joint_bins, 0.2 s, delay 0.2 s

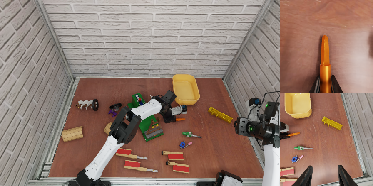R joints -24 50 70 -72 -8 -11, 204 -367 280, 60 -11 -79, -17 -98 1, 46. L joints -44 147 122 -40 20 36, 383 -142 14, 5 -52 -85, -99 -10 1, 17. Camera -131 70 901, 63 0 -77, 0 -100 0

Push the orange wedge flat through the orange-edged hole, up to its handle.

128 128 128 128 128 128 124 118 113 108 138 112 95 29
